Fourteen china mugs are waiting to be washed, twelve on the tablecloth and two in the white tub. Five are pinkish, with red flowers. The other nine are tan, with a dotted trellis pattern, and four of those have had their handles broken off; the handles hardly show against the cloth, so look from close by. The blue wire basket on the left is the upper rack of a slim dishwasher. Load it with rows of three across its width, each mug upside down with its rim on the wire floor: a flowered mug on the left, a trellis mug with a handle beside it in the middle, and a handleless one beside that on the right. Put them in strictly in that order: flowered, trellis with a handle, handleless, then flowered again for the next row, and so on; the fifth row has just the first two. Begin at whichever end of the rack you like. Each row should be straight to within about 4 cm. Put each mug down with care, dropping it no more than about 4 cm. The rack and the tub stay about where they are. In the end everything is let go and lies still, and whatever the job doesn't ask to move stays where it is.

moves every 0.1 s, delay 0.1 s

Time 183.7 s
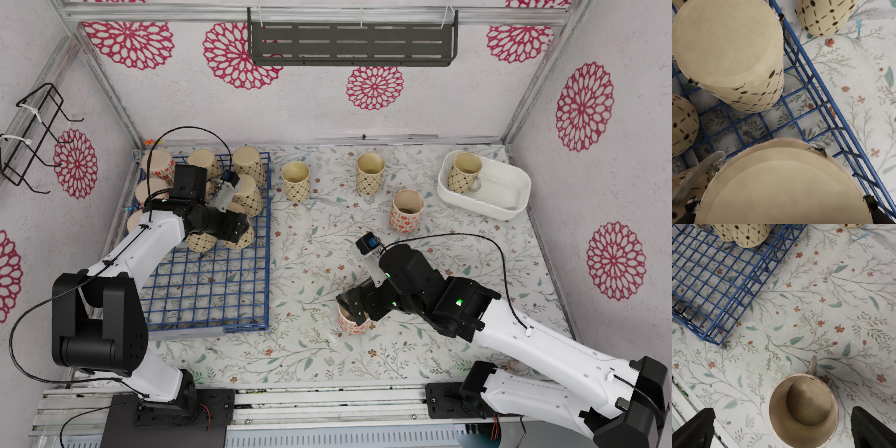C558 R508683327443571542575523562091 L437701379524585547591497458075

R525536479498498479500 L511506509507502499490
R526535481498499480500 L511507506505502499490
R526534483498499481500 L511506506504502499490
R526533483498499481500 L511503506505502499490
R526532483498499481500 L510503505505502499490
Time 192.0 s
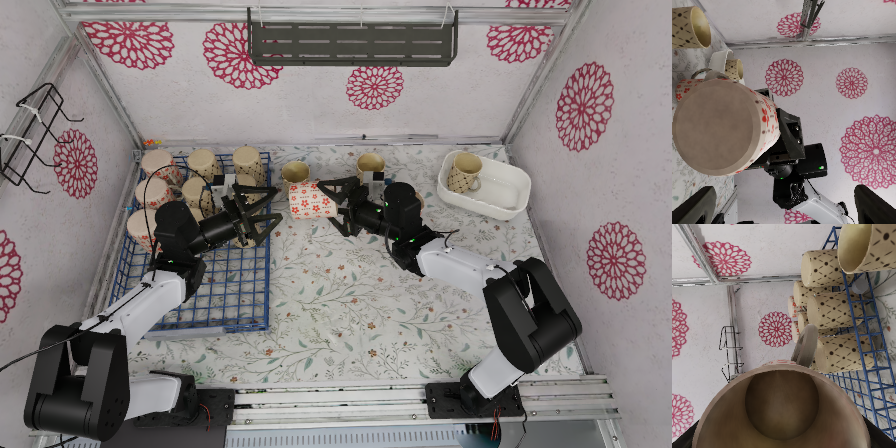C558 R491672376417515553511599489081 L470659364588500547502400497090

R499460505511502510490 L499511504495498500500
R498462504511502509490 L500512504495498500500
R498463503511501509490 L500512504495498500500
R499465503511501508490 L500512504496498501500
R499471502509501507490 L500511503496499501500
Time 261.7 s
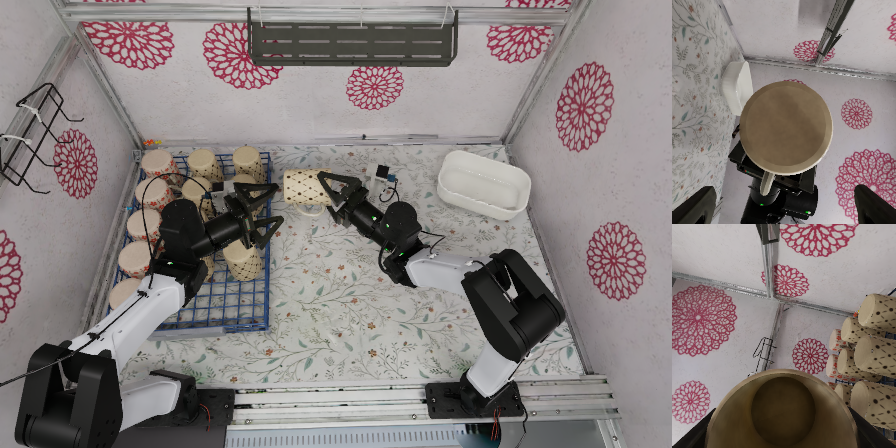C558 R491661377424484563500597524077 L471661365582509557500401515090

R499505502
R499506502
R499506502
R499506502 L506498503500498500500
R499505502 L511496506
R499505502 L518496510
R499505502 L520497513
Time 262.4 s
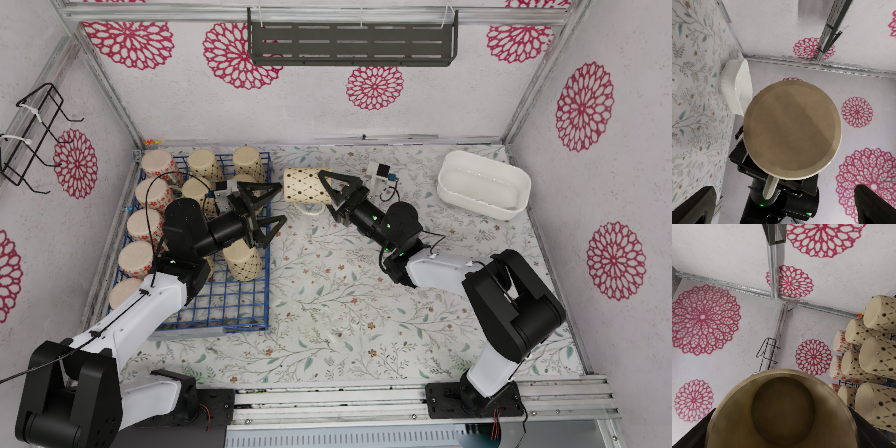C558 R491660377425483563499597525078 L473660365582509556501401515090

R499505502 L519500519500497500500
R500504501 L517501523501497499500
R500503501 L511501527501497499500
R499502501 L507500527
R499502501 L502497522
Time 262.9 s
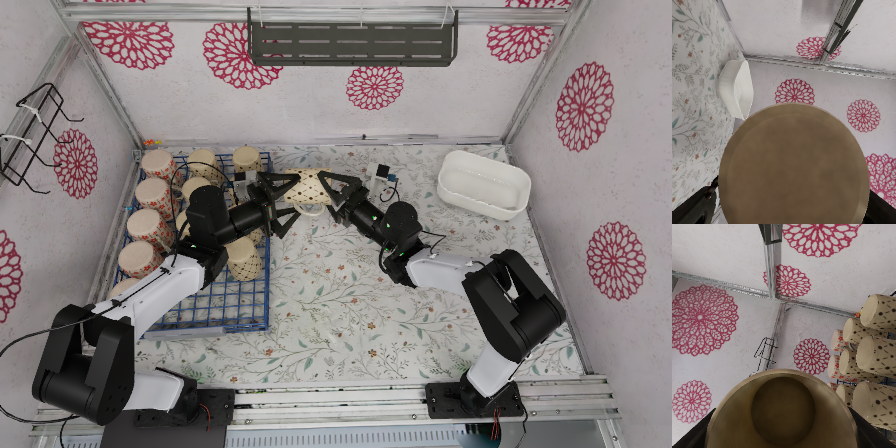C558 R491661377424484563500597524078 L481662373583510556502401516090

L500496518
L498497511
L498497507
L497498504
L497497504
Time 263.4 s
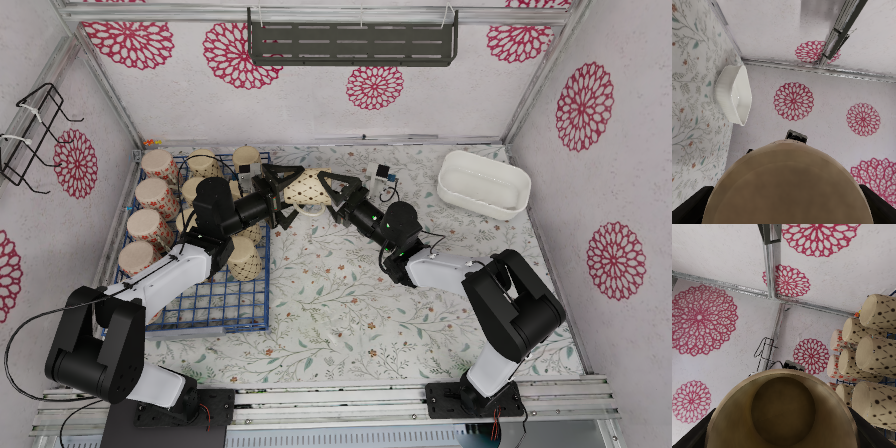C558 R491661378424484564500597524078 L482662377582510556501401515090

L497498504500498499460
L497498504500498499460
L497497504500498499460
L497497503500498499460
R505500495500500500515 L484496499501499504460
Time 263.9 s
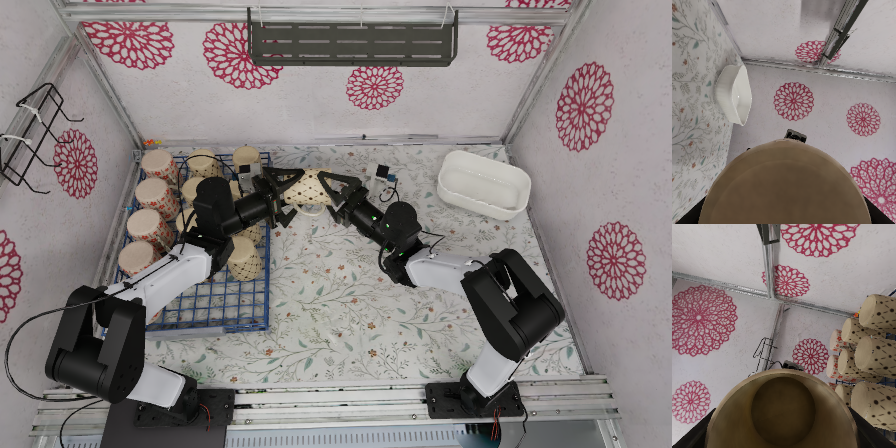C558 R491661378424484564500597524078 L482662377583510556501401515075

R510502491500500500515 L470495495503501509490
R517503485500500500514 L457496489504502515490
R523506479 L452493483507504520490
R524504479 L463492479508506519490
R525511477 L474491471510511521490
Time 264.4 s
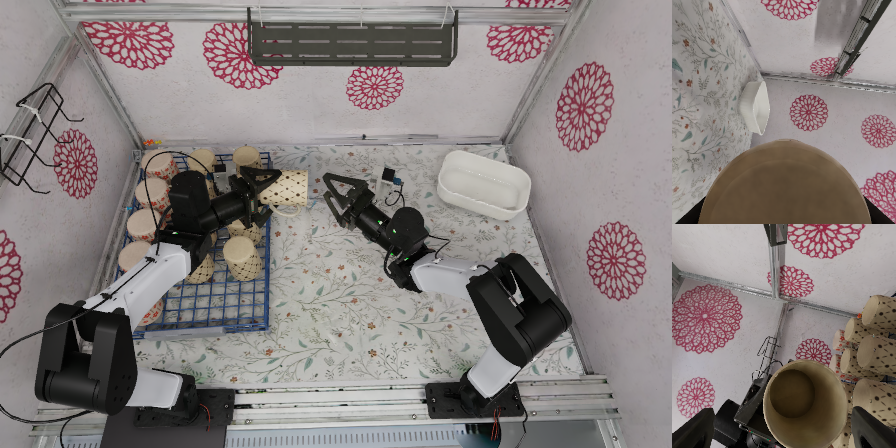C558 R495659375425481564498596527091 L467665378578521559513402518075

R524521475495499497500 L479491465511515523490
R527528472493498496500 L477493462512516525490
R528526471493498496500 L474494462512515526490
R524524474494498497500 L475499460512516526490
R519523478493497497500 L476503458510517526490
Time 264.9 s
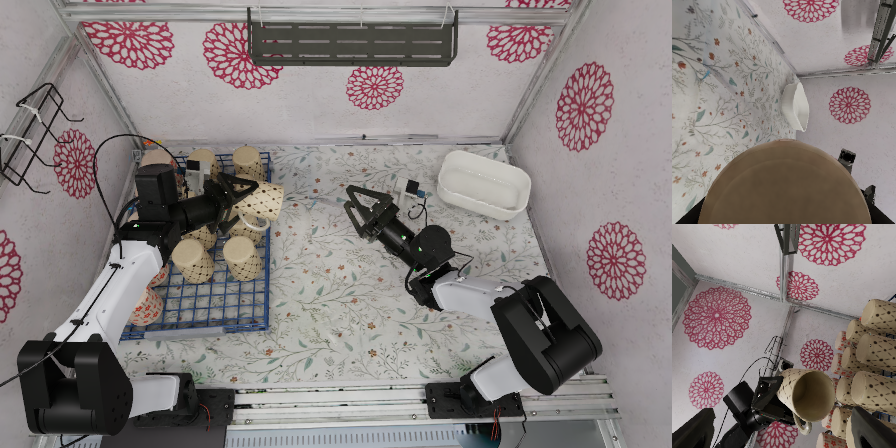C558 R506659366426478564498595530091 L454666371572540556543410509075

R510524485493497497500 L476506458510517526490
R504524490492497496500 L475507459510516527490
R500524493492498496500 L475509460511515527490
R500524494492498496500 L474510461511515527490
R501524494491498496500 L474513462510515527490
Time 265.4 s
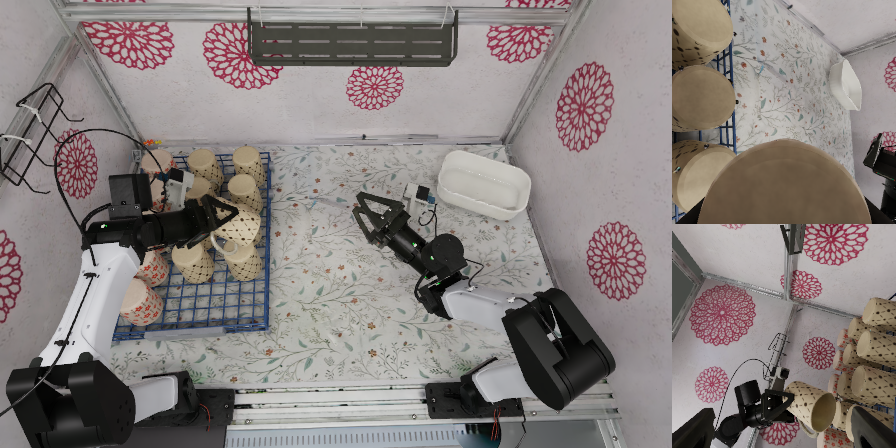C558 R509659363426477563497595531091 L441671361562559551570429497075

R501524495491499496500 L474516462510514527490
R500522496492499496500 L475520462509514527490
R500516499494499497500 L476525461507514527490
R500511500496499498500 L485520469504512519490
R500506500 L486522471504511519490
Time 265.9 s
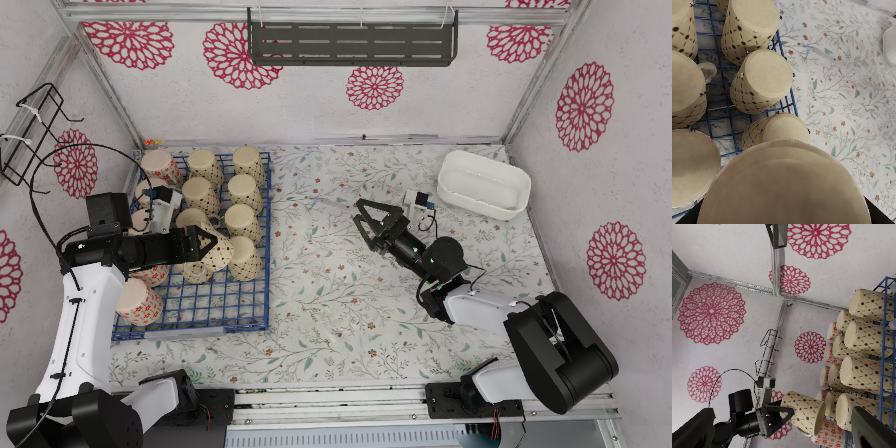C558 R509664362425483563500597525091 L429678351545572552589457483075

R500502500 L484524471505511519490
L488520474505510516490
L489523476505509514490
L491528477505510513490
L490536475504509514490
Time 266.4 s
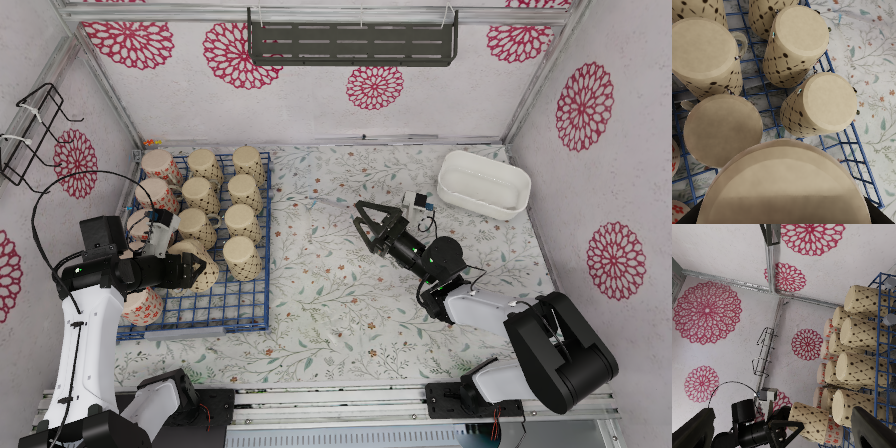C558 R509665361424485563500597524091 L421687343532579552594478476075

L493527481504508511490
L495522486505508510490
L496518490507508508490
L497520490506507507490
L499518490505506506490
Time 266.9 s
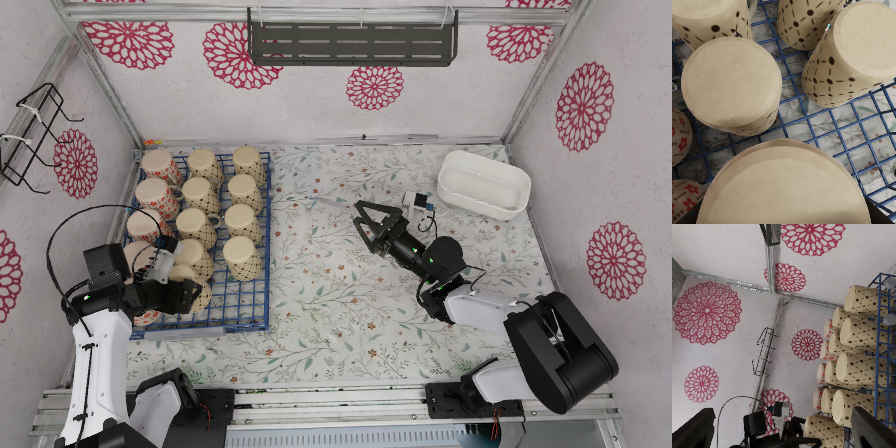C558 R509665362424485563500597524091 L417699336524582552595491472075

L501514493504506505490
L501511494504506504490
L502509495504505503490
L503509495504505502490
L504508496503504501490
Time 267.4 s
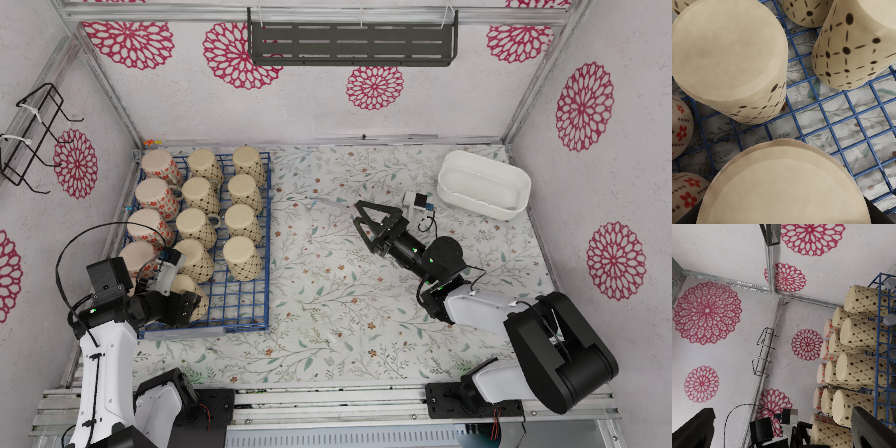C558 R509665362424485563500597524091 L415705333520582553595497469075

L505508496503504500490
L505509497503504500490
L506507497502504500490
L506503497502504499490
L506500498502504499490
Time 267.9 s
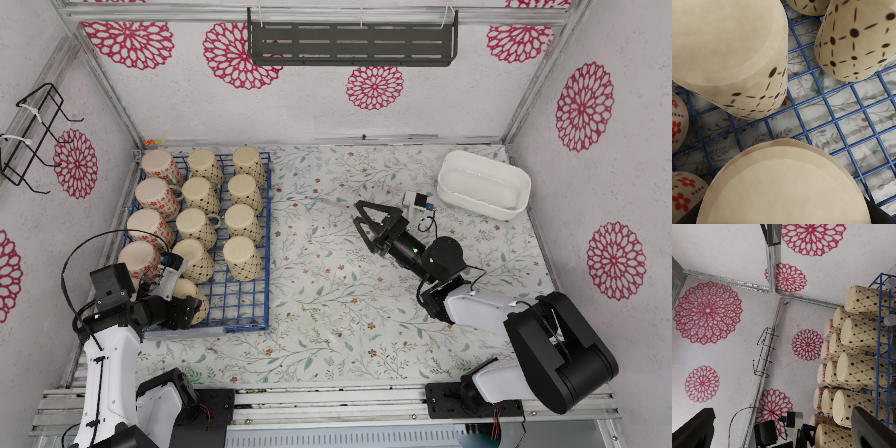C558 R509665361424484563500597524091 L414708332519582553595499469075

L506500498502504499490
L507500498502504499490
L507500498502503499490
L507500498502503498490
L506500498501503498490
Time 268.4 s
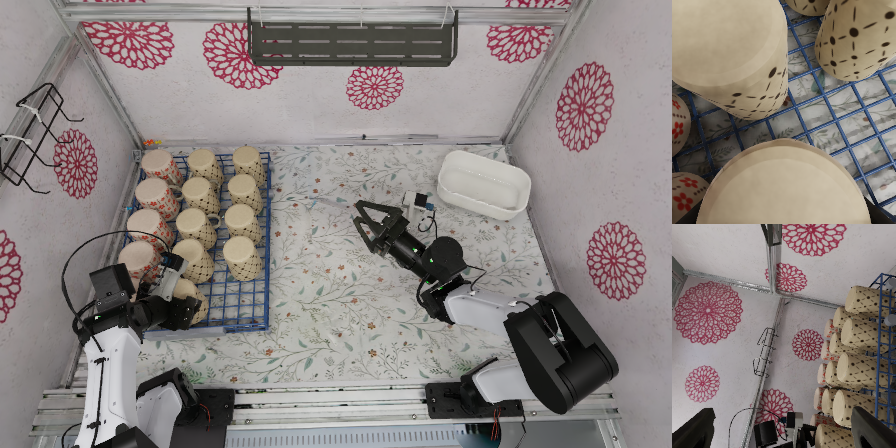C558 R509665361424484563500597524091 L414708332518582554595500468075

L506500499501502498490
L505500499
L503501499
hold
hold
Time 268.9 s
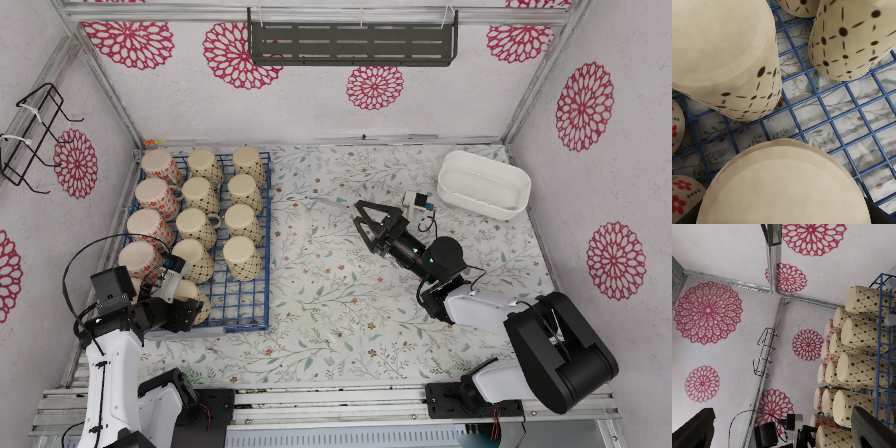C558 R509665361424484563500597524091 L415708332520581555594500466075

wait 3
L500504500
L500507500
L500506500
L499505500
L500505498
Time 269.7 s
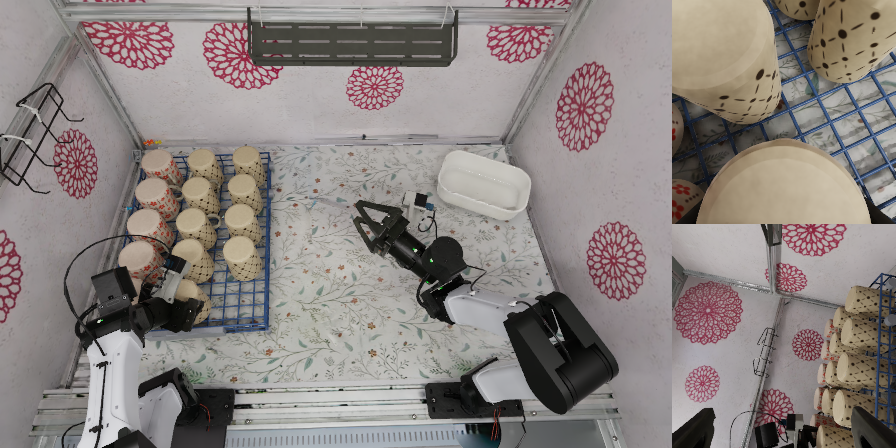C558 R509665361424484563500597524091 L416708332521580556594500466075

L500505498
L500505497498500499517
L500505497498499499517
L506491503498500499516
L510478508497499500500
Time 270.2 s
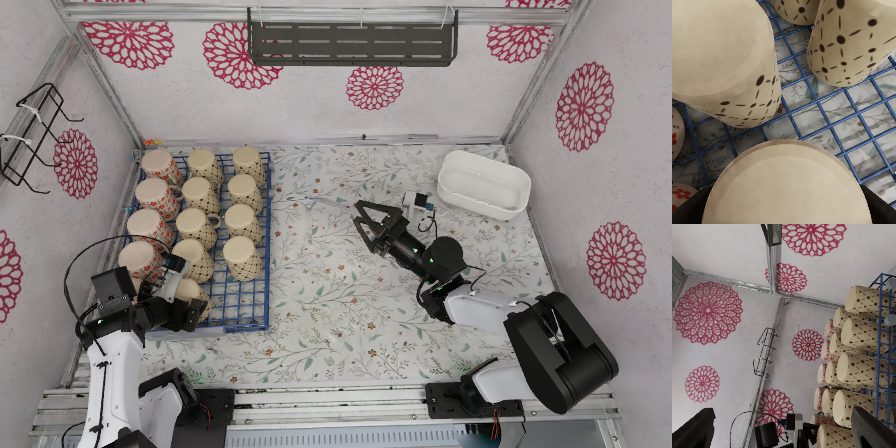C558 R509665361424484563500597524091 L416708333521579557594500465090

L505460498497499501500
L493448486497497502500
L485464473495495501500
L488483467493497500500
L496499467492501499500
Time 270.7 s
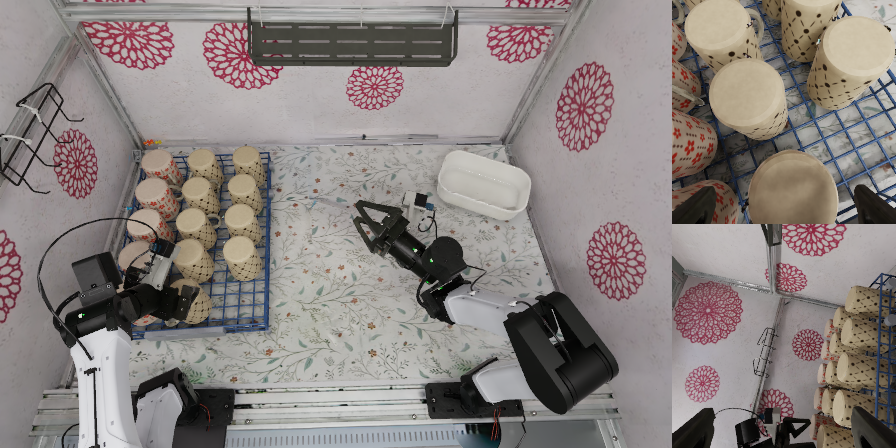C558 R509665361424484563500597524091 L415692334519577561595503467090

L500501472492503499500
L500497479495504499500
L500494483497503500500
L499494485498503500500
L500494486498503500500
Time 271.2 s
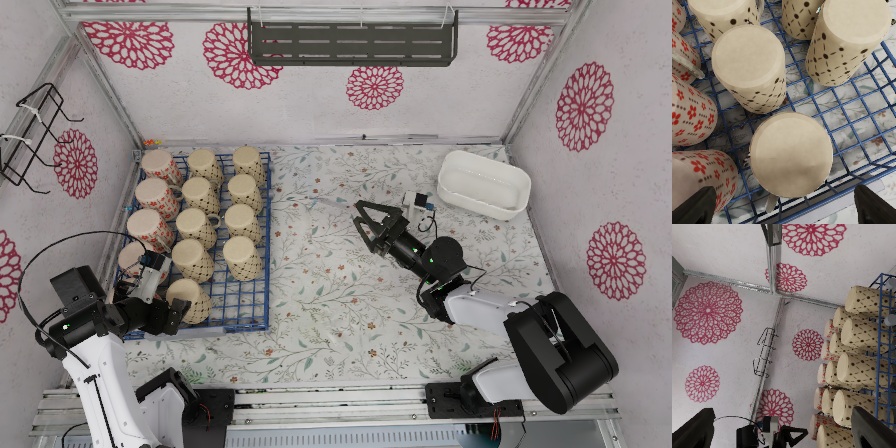C558 R509665361424484563500597524091 L412692326520580557595500468090

L499494486498502500500
L501494488498502500500
L502496491498502500500
L503496493498502500500
L503496494
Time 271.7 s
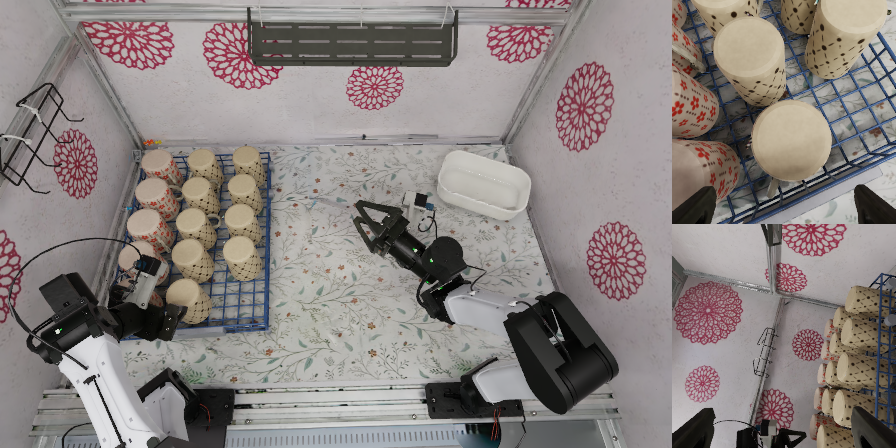C558 R509665361424484563500597524091 L411692324520580557594500467090

L502496494
L502496494
L501497495
L502499497
L501500498
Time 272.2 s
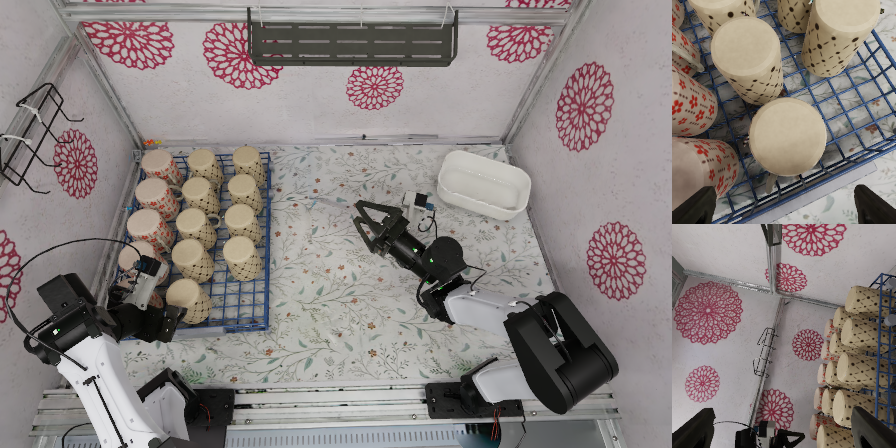C558 R509665361424484563500597524091 L412691323520580556594500466090

hold
hold
hold
hold
hold
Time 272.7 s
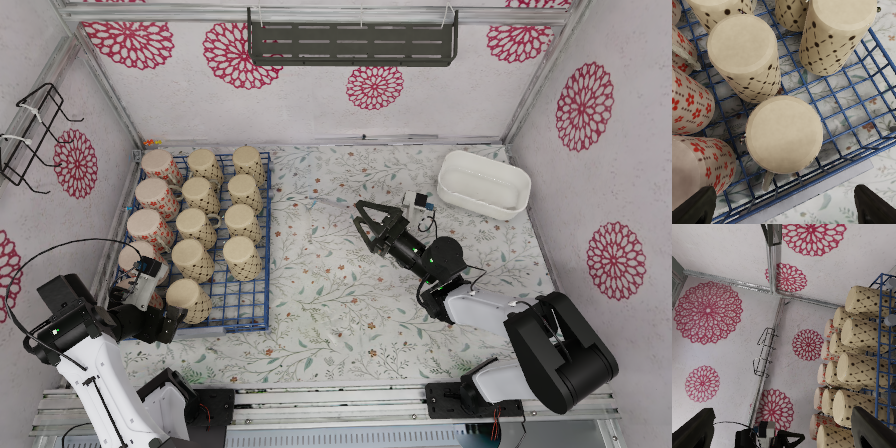C558 R509665361424484563500597524091 L412691322521581555594499466090

hold
hold
hold
hold
hold
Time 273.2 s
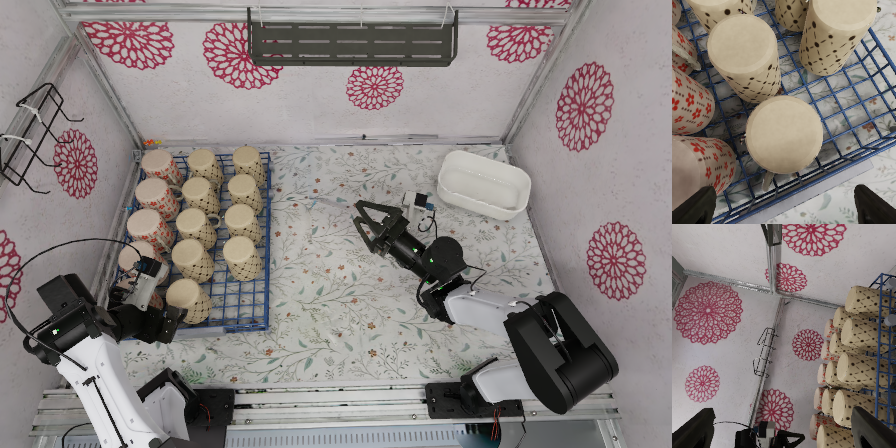C558 R509665361424484563500597524091 L412691322521581555594499466090

hold
hold
hold
hold
hold
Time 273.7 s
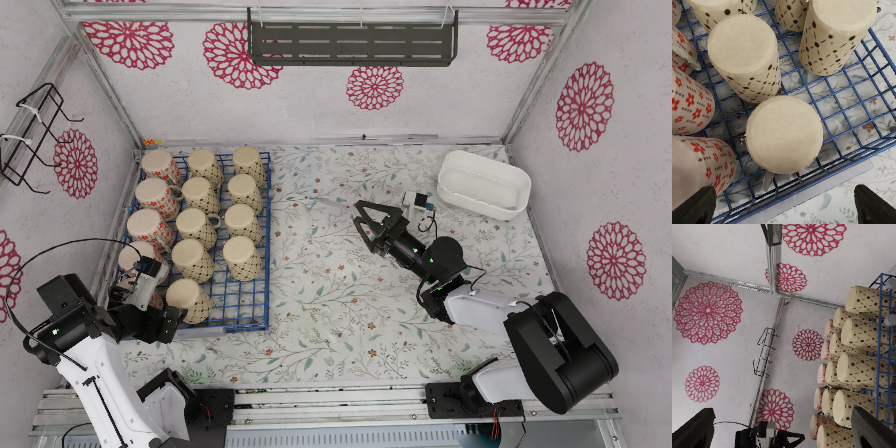C558 R509665361424484563500597524091 L412691322521581555594499466090

done
